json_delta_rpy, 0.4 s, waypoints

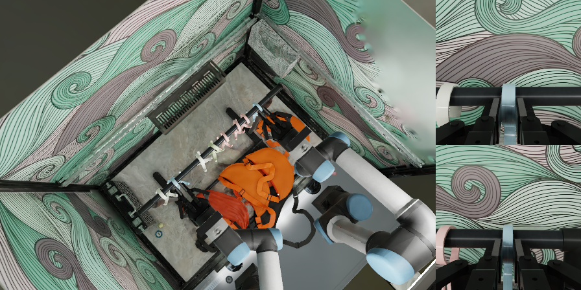R 560 -198 677, 100 0 0, 0 -100 0, 10. L 565 189 676, 100 -2 0, -2 -100 0, 12. Camera 470 107 1645, 12 -11 -99, -69 -72 0

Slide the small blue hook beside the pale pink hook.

{"right": {"position": {"x": -13.8, "y": -1.0, "z": 0.3}, "rotation": {"roll": 0.0, "pitch": 0.0, "yaw": 0.3}, "grip": 0.30}, "left": {"position": {"x": -2.2, "y": -53.2, "z": 0.6}, "grip": 0.00}}
